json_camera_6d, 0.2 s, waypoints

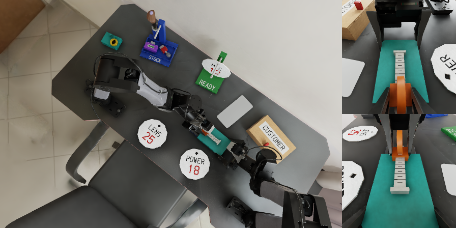R 228 144 924, -69 -48 55, 64 -75 15, 82. L 145 71 915, 65 63 42, -65 75 -13, 30. Camera 952, 0 -19 -98
{"right": {"position": [0.228, 0.144, 0.924], "rotation": [-0.342, -0.456, -0.822, 0.643, -0.752, 0.149], "gripper": 0.082}, "left": {"position": [0.145, 0.071, 0.915], "rotation": [0.400, 0.183, -0.898, -0.645, 0.752, -0.134], "gripper": 0.030}}

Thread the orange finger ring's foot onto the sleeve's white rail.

{"right": {"position": [0.228, 0.144, 0.924], "rotation": [-0.342, -0.456, -0.822, 0.643, -0.751, 0.149], "gripper": 0.065}, "left": {"position": [0.152, 0.077, 0.911], "rotation": [0.396, 0.180, -0.901, -0.650, 0.747, -0.137], "gripper": 0.027}}
